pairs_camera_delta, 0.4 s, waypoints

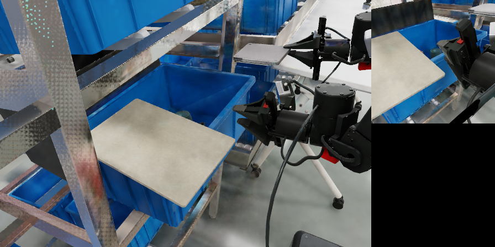R 277 -199 804, -92 -11 38, -13 -82 -56, 12. L 114 -17 635, -82 -20 53, -34 -58 -74, 40. Camera 610, 0 -78 -62

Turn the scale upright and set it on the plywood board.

R: position x=+0 y=+0 z=+0 rotation rx=+0.0 ry=+0.1 rz=+0.1 grip=-12 | L: position x=+9 y=-95 z=+64 rotation rx=+23.0 ry=+12.4 rz=-3.7 grip=+1
